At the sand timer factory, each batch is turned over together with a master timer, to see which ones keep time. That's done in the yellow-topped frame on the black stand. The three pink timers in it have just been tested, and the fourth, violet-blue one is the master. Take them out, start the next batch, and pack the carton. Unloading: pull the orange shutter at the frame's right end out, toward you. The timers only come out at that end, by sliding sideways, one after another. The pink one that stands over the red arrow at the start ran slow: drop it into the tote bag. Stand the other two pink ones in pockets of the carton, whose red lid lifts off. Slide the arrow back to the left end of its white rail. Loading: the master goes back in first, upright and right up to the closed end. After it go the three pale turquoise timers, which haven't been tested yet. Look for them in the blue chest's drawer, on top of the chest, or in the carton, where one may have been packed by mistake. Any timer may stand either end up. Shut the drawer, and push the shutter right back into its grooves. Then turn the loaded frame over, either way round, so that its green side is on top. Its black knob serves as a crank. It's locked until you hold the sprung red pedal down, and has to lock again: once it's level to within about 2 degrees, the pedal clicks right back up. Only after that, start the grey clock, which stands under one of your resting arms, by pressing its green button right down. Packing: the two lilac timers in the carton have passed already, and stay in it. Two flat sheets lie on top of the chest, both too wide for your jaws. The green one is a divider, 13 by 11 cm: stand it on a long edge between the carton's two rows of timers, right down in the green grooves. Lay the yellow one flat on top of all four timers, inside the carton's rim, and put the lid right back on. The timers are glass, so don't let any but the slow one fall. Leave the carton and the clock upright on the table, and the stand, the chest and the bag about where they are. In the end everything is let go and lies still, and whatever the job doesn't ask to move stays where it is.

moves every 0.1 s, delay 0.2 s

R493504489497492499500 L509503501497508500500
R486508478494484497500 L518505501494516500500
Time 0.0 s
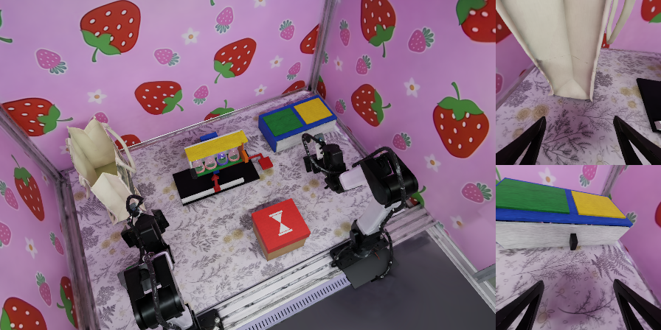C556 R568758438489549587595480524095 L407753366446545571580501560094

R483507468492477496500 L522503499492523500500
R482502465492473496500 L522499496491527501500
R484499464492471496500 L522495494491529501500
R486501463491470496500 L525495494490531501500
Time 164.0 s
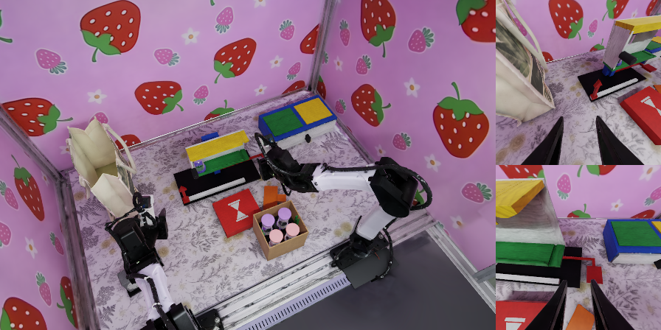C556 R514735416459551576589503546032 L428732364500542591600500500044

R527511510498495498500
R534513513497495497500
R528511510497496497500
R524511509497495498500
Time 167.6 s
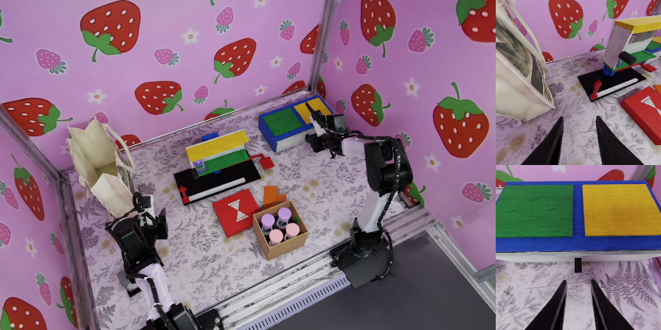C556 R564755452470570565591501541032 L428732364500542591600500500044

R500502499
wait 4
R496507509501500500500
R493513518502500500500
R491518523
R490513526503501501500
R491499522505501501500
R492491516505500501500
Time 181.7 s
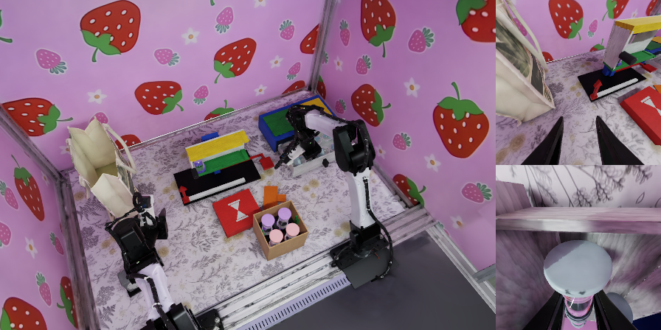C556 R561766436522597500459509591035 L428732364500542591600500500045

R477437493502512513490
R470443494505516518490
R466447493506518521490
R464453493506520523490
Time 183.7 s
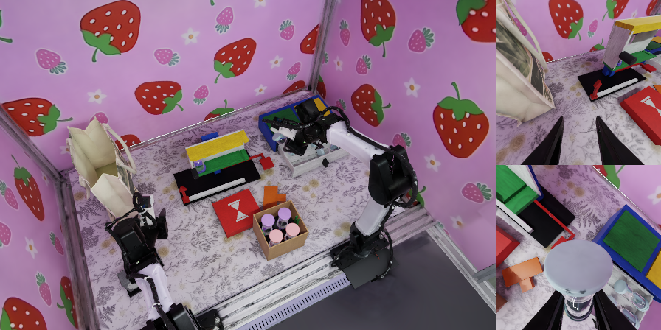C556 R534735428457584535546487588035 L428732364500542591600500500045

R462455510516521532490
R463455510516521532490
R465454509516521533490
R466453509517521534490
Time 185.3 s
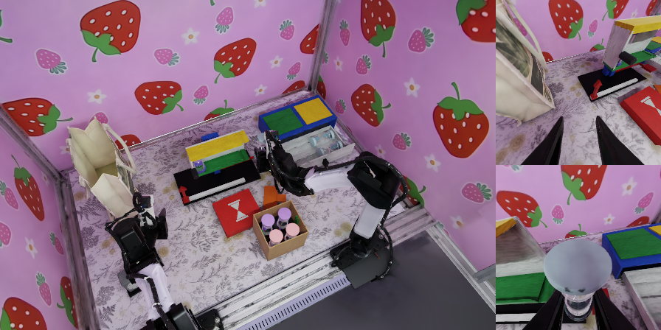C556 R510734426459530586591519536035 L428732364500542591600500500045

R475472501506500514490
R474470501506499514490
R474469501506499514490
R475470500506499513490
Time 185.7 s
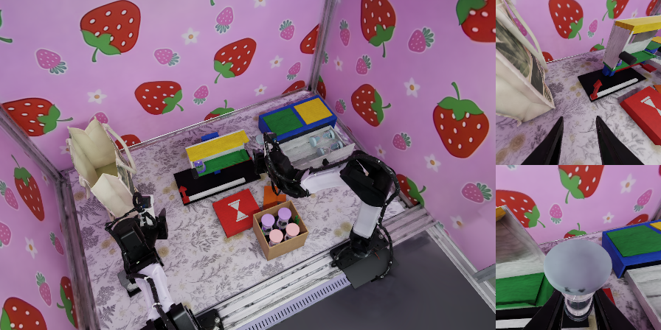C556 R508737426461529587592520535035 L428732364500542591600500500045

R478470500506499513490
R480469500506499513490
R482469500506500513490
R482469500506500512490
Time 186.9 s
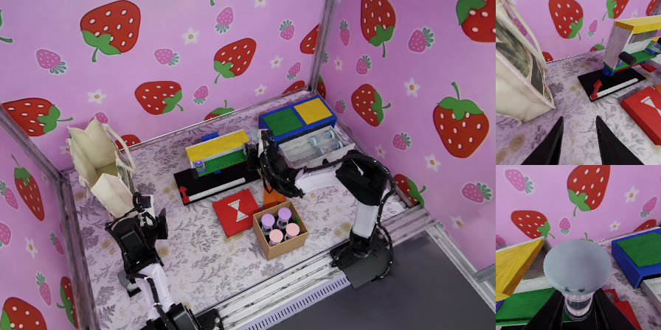C556 R501729426458519589589529536035 L428732364500542591600500500045

R505507501498500497490
R505507501498501497490
R504507500499501497490
R504507500499501497490
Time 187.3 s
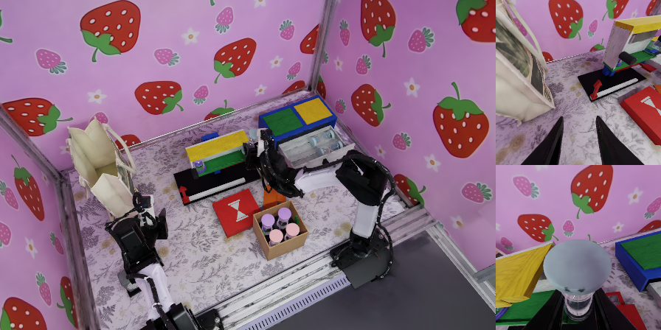C556 R500728426456518588588530538035 L428732364500542591600500500045

R504506500
R503506500
R503505500
R503503500
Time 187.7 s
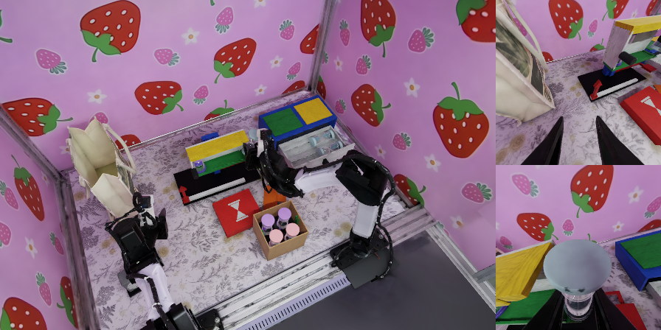C556 R500728426456519588588530538035 L428732364500542591600500500045

R502502501
hold
hold
hold
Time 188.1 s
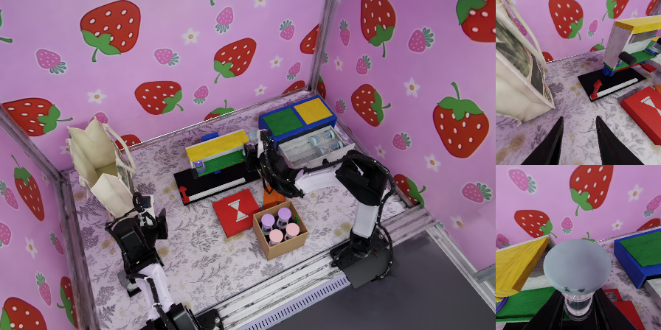C556 R501729426457520588588529537035 L428732364500542591600500500045

hold
hold
R498507503501500499507
R496515505502500498500
R496514505
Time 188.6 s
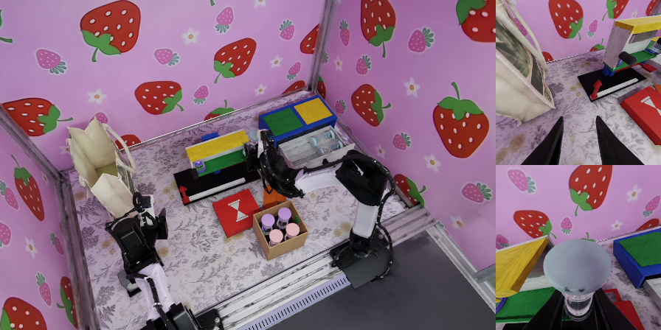C556 R501730426457520588589528537035 L428732364500542591600500500045

R497507503
R499502501
R499502500
R497501500503499494500
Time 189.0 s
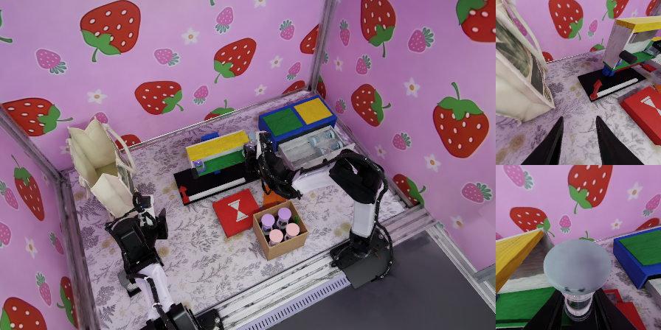C556 R500733427458520588589527537035 L428732364500542591600500500045

R495499499505500488500
R494498498507500484500
R492497498508500481500
R492498498506499485500
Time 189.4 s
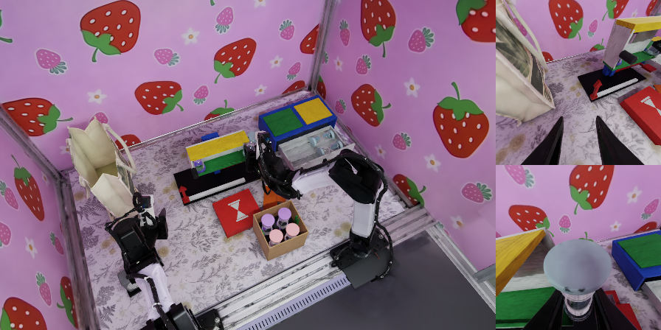C556 R501733428459519589591521537035 L428732364500542591600500500045

R493499497503499490500
R488499495501499494500
R483498493500499496500
R480498492
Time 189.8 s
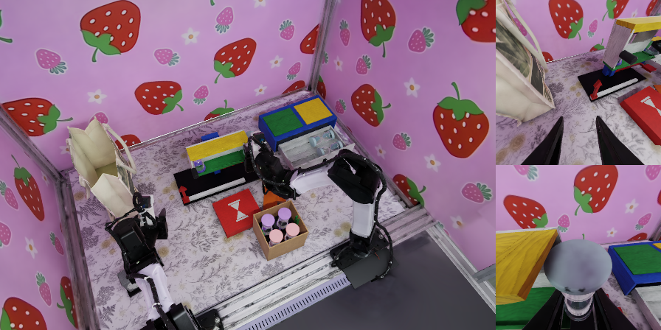C556 R500732428462519590592508537035 L428732364500542591600500500045

R481499491
R484499493
R485499493
R485499493
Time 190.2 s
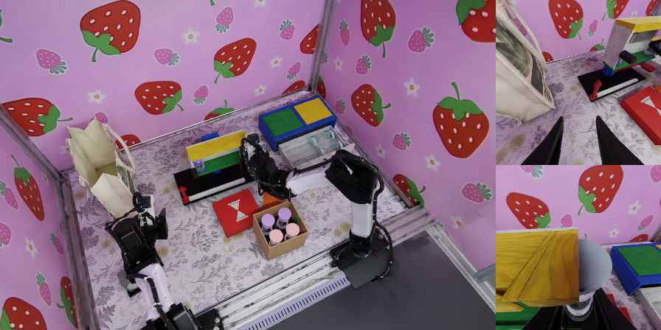C556 R496731426462520590593506537035 L428732364500542591600500500045

R483499493
R481499492
R482499492499497500500
R483499492499496501500
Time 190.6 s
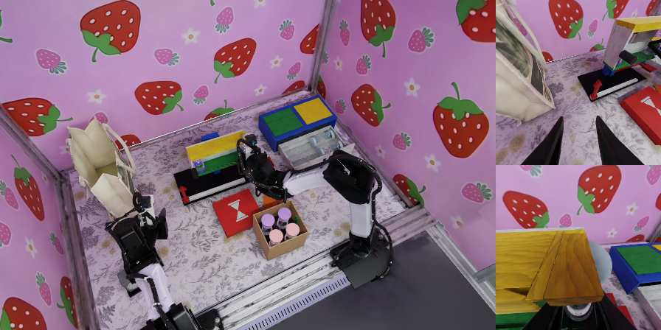C556 R495731426466520592594504534035 L428732364500542591600500500045

R483499493499495501500
R483499493499494502500
R484498493499494502500
R484499493499494502500
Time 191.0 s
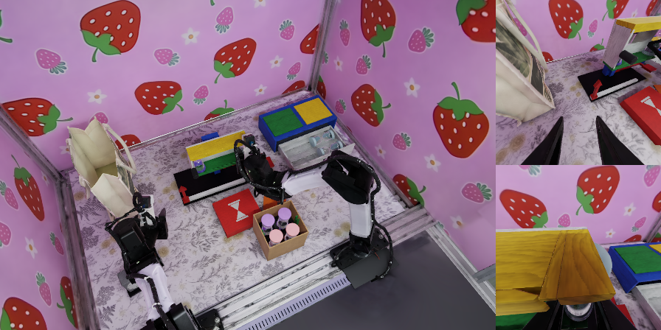C556 R495731426468520593595502533035 L428732364500542591600500500045

R484499493499494502500
R485499494499494502500
R487499495499495502500
R495499498499497501500
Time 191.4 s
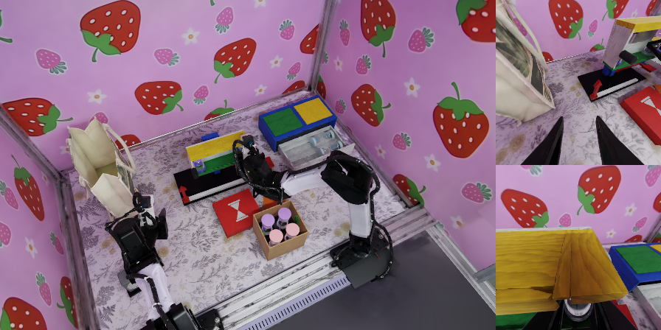C556 R493731425466520592594502534036 L428732364500542591600500500045

R502500501
R505500502
R506500502
R506500502
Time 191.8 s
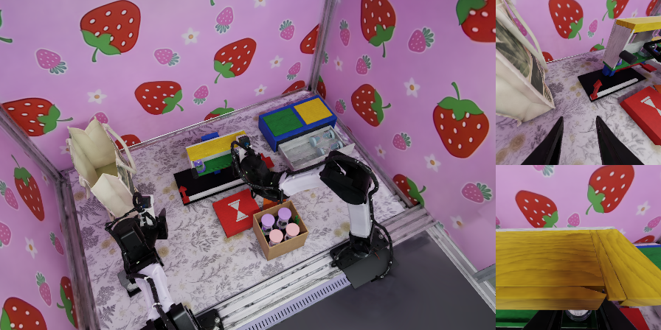C556 R489731423460520590592505540036 L428732364500542591600500500045

R505500502
R505500502
R505500501
R504500501
R504500500
R504500500
R503500500500501499514
R503500500500501499506
R503500500
R502498500
R500497500
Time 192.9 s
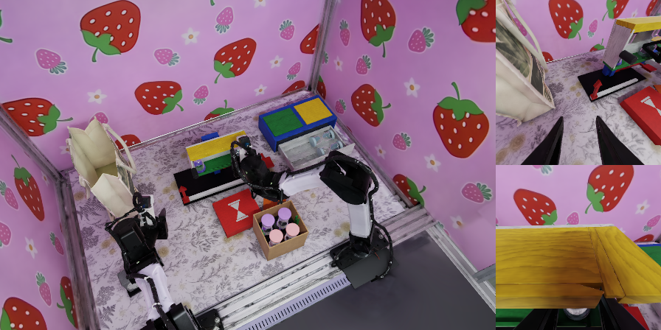C556 R490732423461521590592504539044 L428732364500542591600500500045

R500496500
R499497500
R494500499501501499500
R489503498501502498500
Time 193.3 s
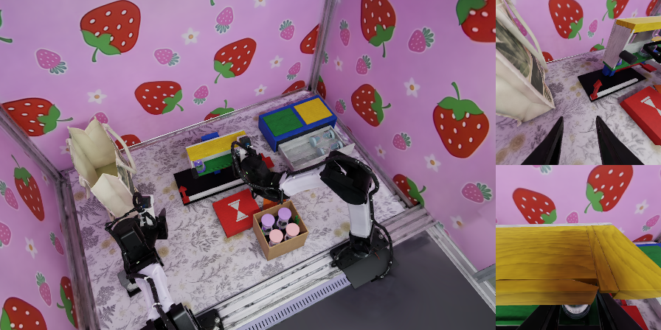C556 R490732423462521590592504539042 L428732364500542591600500500045

R477504493501502497500
R463506487
R467511488499500497500
R466514486498499496500
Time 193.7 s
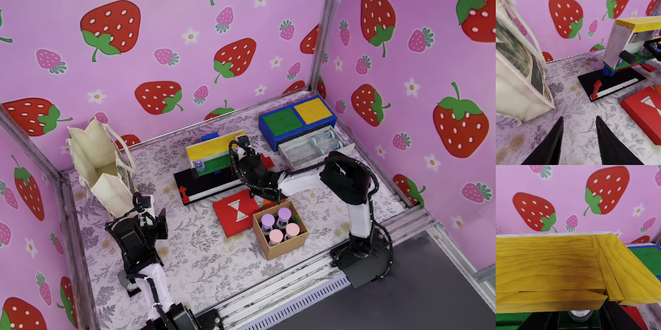C556 R488729423464519591593504536042 L428732364500542591600500500045

R465515487498498496500
R461514485498496497500
R450512478498492500500
R437510471497486503500
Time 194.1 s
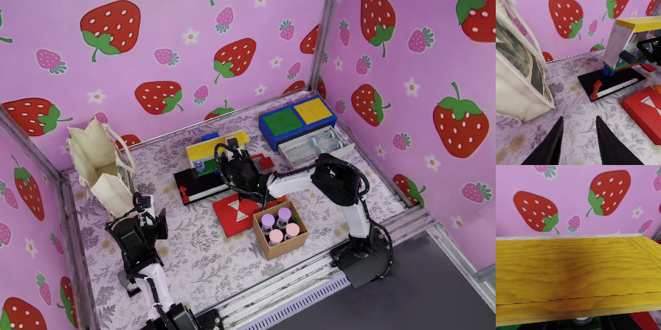C556 R482729421471519594595500530042 L428732364500542591600500500045

R436509470497483505500
R438508469496479507500
R445507469496478507500
R450507470496478507500
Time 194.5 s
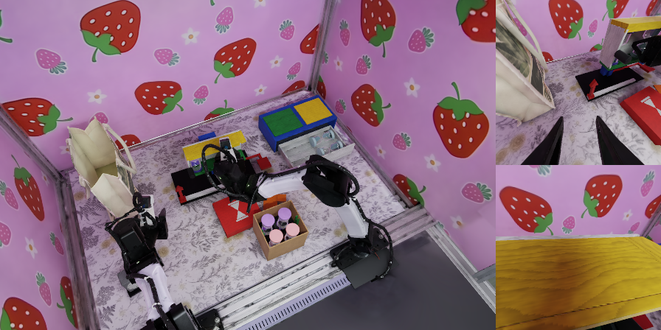C556 R479730422479518596598495522042 L428732364500542591600500500045

R450507470496478507500
R457506457495478506500
R464505443495479505500
R468504437495479504500
R477507430493475499500
R485507431492471494500
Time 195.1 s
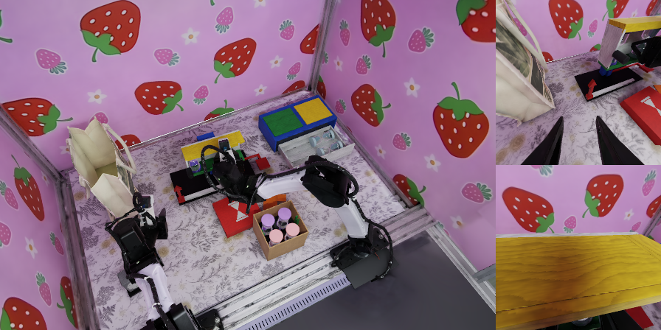C556 R479730420479518596597496522042 L428732364500542591600500500045

R490508443492473493500
R513508468494480488500
R527511484495484483500
R524513488496487483500
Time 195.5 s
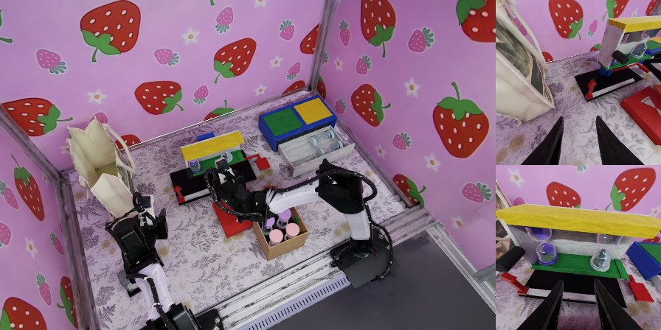C556 R476731399457525586589495546042 L428732364500542591600500500045

R526510489496486482500
R529511488496485481500
R529514490496487481500
R531510491496487481500
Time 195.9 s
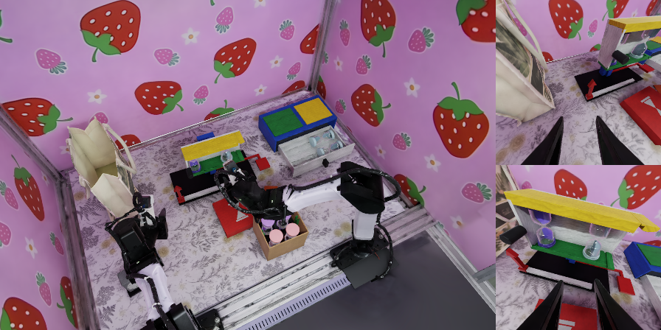C556 R485731395451535580581485556042 L428732364500542591600500500045

R533509491495486479500
R531512491495487480500
R534508492495486480500
R536509492495485478500
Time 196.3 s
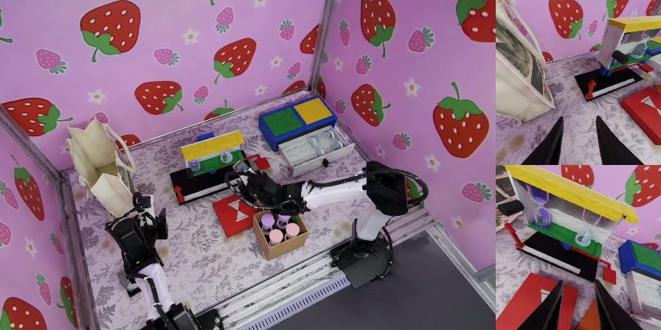C556 R497730393449545573572476565042 L428732364500542591600500500045

R535511493495486479500
R536507495494485478500
R538506496494483477500
R535506497494484478500
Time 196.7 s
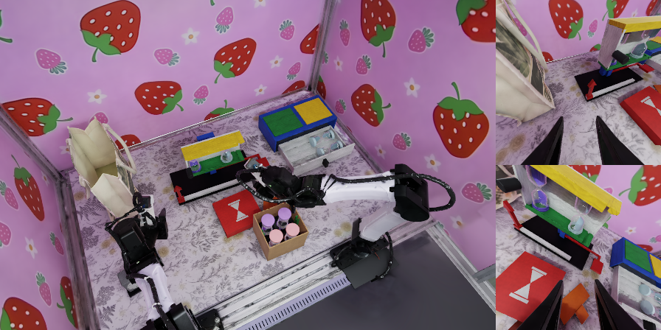C556 R508728393449554567561468572042 L428732364500542591600500500045

R534498498494483480500
R532493500493482481500
R530490502493483482500
R531489504493482482500
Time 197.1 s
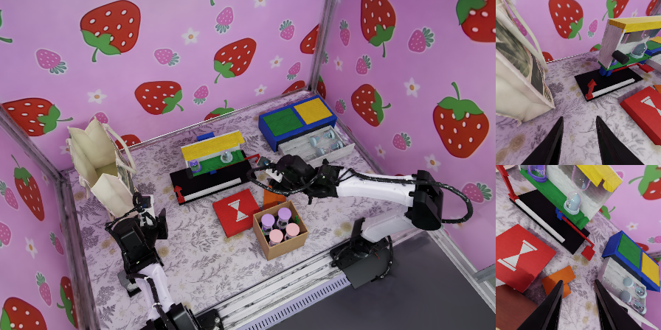C556 R521727395454566559547462579042 L428732364500542591600500500045

R530490505492481482500
R532491507492481482500
R531492510492481482500
R529496512491481482500
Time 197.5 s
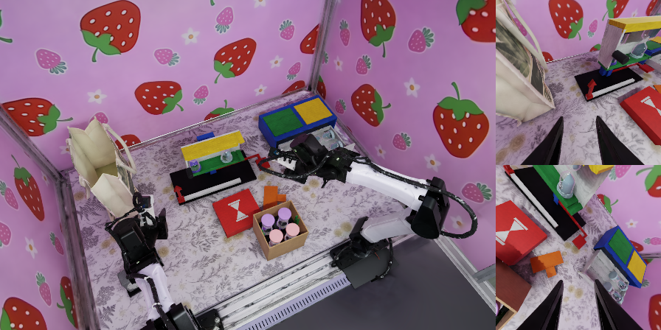C556 R532721400459575552533459585042 L428732364500542591600500500045

R528500514490481481500
R518503507491483486500
R517504508491484486500
R520505512490484486500
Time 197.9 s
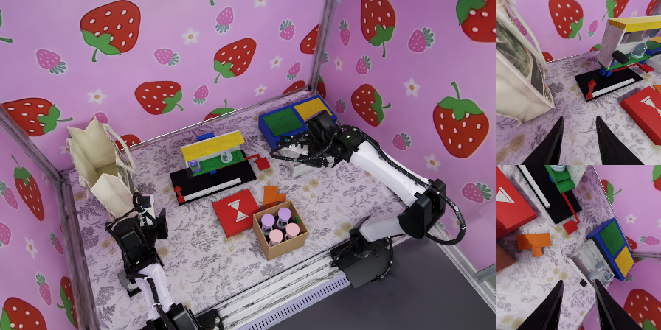C556 R544716408467583546519458589042 L428732364500542591600500500045

R524503521490485485500
R519505516491488488500
R517509513490487488500
R519512515489487487500
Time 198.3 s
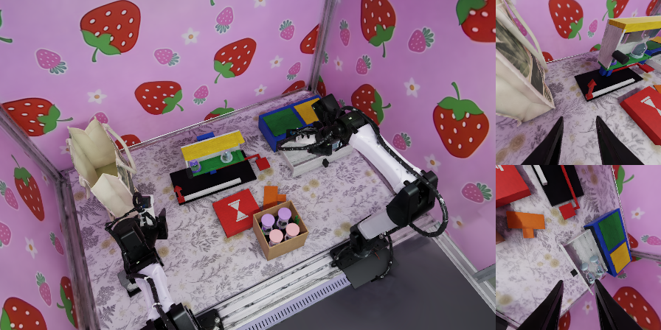C556 R552715416476589539506461592042 L428732364500542591600500500045

R523513523488487485500
R518513516490490489500
R518517514490490488500
R520520515489490487500
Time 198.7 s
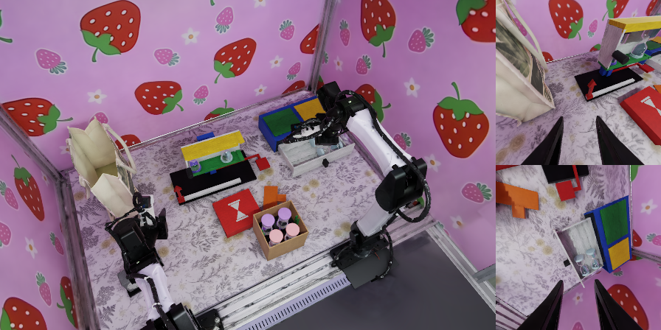C556 R559717424485593532494467594042 L428732364500542591600500500045

R524521524489490485500
R526529526488490484500
R526533522488489484500
R525533520488489485500
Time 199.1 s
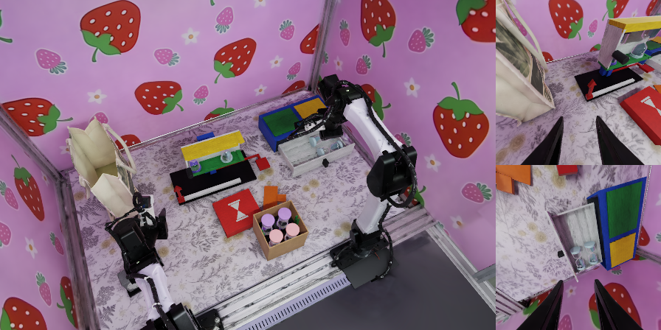C556 R565721431495596526485473595042 L428732364500542591600500500045

R525535519487489485500
R524537519487489486500
R523539517487489486500
R522542514486490486500
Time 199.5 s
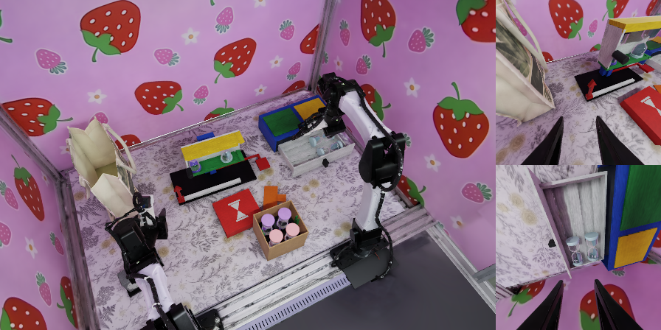C556 R573729440507598519474483595042 L428732364500542591600500500045

R518541513487491488500
R515538511488492490500
R513534508489494492500
R509524505492495495500
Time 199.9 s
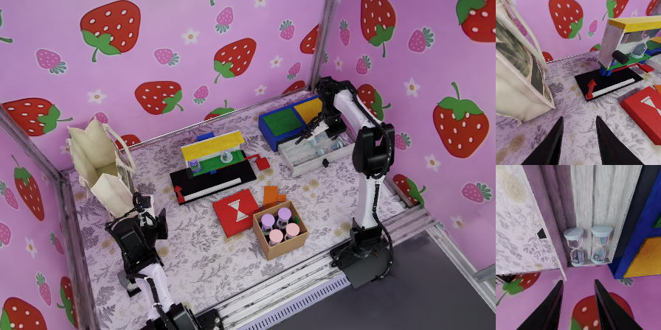C556 R579740445519598510466497594042 L428732364500542591600500500045

R507521503492496496500
R506520502492496496500
R506522501492497496500
R506523499491497497500
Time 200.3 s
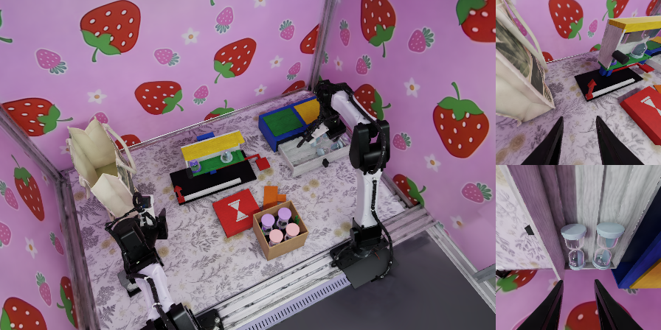C556 R581746447524597508463502593042 L428732364500542591600500500045

R506521498492498497500
R506521498491498498500
R505521498491498498500
R505522498491497498500
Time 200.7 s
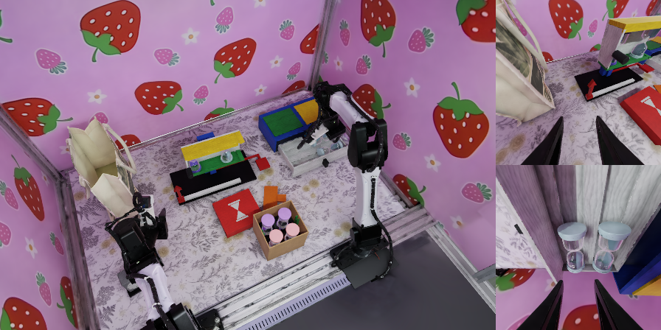C556 R582749448527596506461505592042 L428732364500542591600500500045

R504518497492498498500
R503515496493498499500
R502513495493498499500
R502513495493499499500
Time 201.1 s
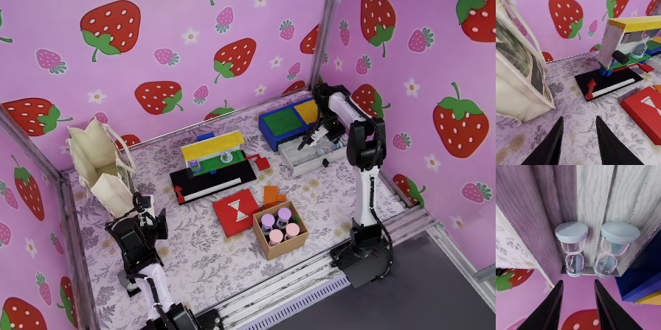C556 R583751449528596505461507592042 L428732364500542591600500500045

R502513494493499499500
R502513494492499499500
R502511494493499500500
R502506494495499500500
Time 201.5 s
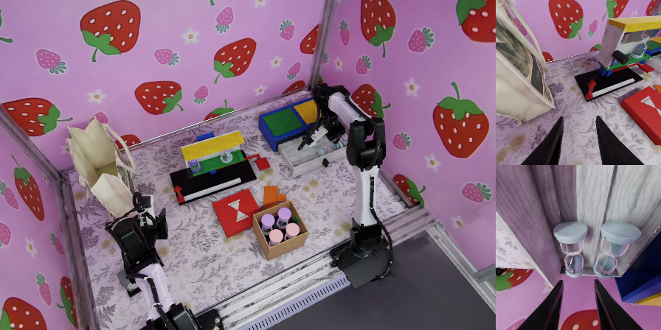C556 R583752449528596504460508591042 L428732364500542591600500500045

R501501495497499500500
R499499496
R499499497
R498499499
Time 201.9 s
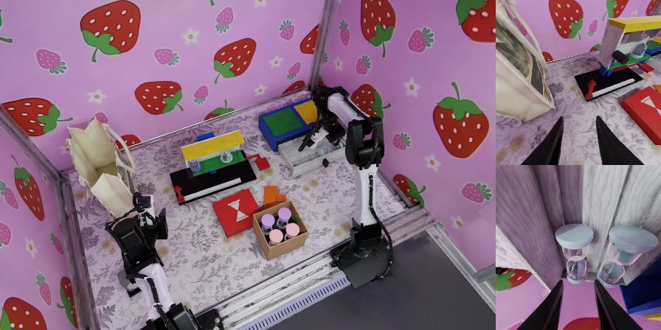C556 R584755448529596500460512591042 L428732364500542591600500500045

R498499500
R498499500
hold
hold
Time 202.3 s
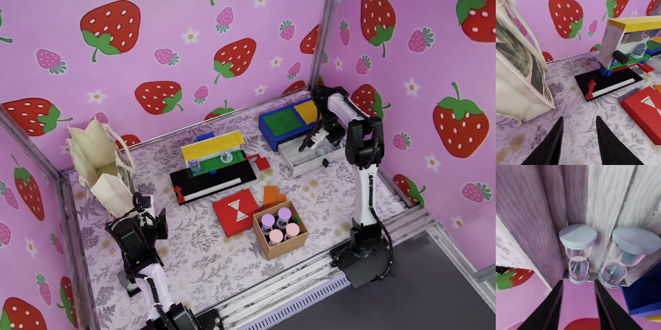C556 R584755448530596499459513590042 L428732364500542591600500500045

R501508503
R504516504502500501500
R505522505
R505521504
R506517505
R505516504
R505517501
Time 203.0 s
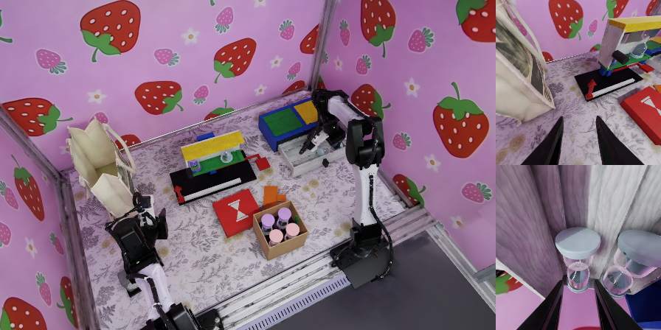C556 R585759448529596500459513590042 L428732364500542591600500500045

R505516501500501500500
R505515501
R505515500
R505517498
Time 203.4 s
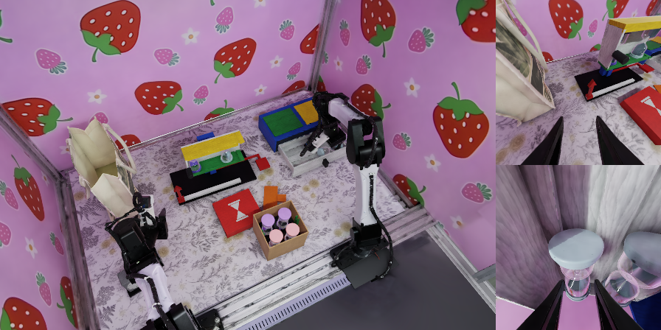C556 R586762448529596500459512590042 L428732364500542591600500500045

R504514499
R503511500
R503509501
R503509500
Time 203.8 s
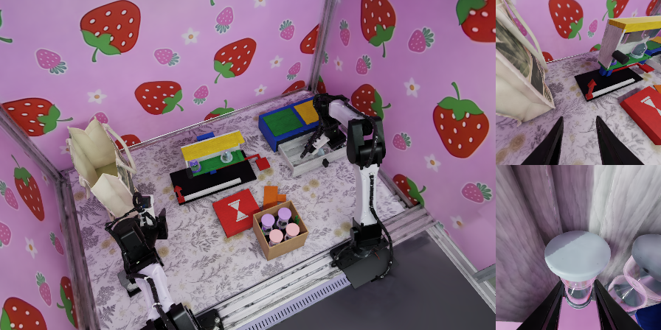C556 R587764448529596500459512591042 L428732364500542591600500500045

R503509499
R503508499
R502506499
R500503500
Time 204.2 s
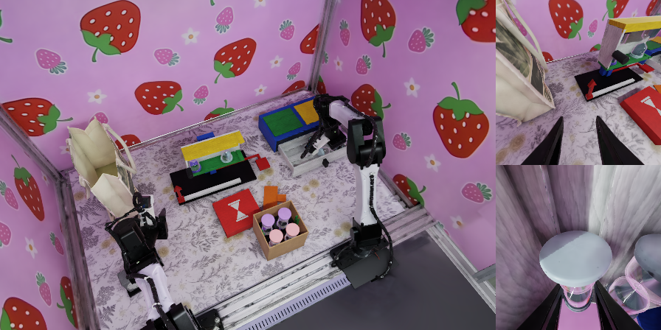C556 R587765448529596500460512591042 L428732364500542591600500500045

hold
hold
R500500500499500500492
R500500500499500500492
R500500500499500500484
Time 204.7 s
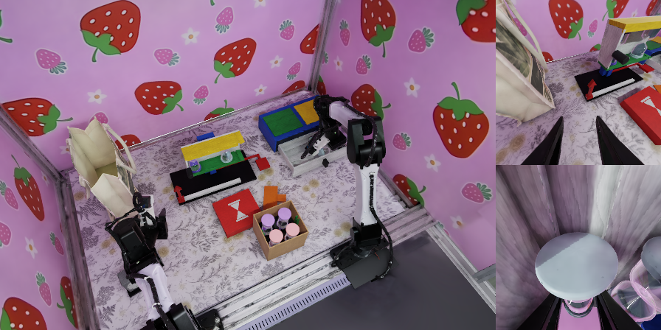C556 R588766448529596500460512591040 L428732364500542591600500500045

R500500499499500500484
R500500499499500500484
R500500499499500500492
R500500499499500500492
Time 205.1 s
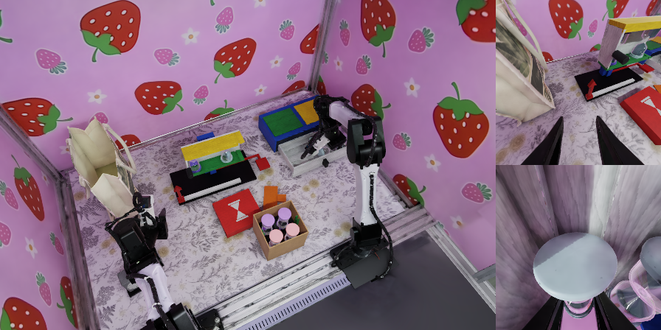C556 R588766448529596500460512591036 L428732364500542591600500500045

R496482492496501500492
R493464485493502500490
R486451487497507506490
R482444491503511511490
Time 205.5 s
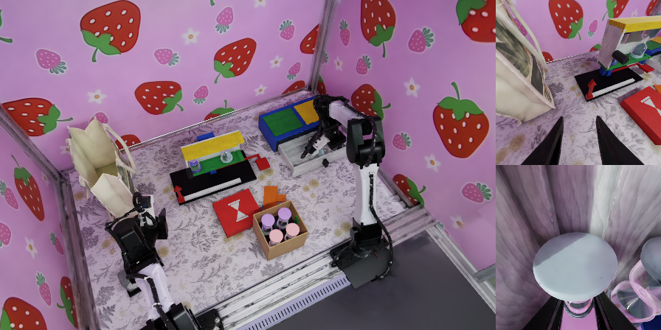C556 R587765447529596498460514590036 L428732364500542591600500500045

R477450492506516516490
R474450493509518519490
R470449494512520520490
R468449494513521521490
